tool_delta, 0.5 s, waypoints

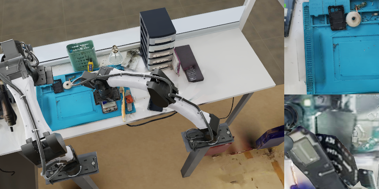R -167 1089 606, -3 99 13, 97 0 26, 75. L -396 799 539, -11 88 46, 98 2 20, 92. Camera 1106, 0 86 51, 100 0 0

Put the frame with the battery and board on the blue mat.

R498499480499501502517 L500500500
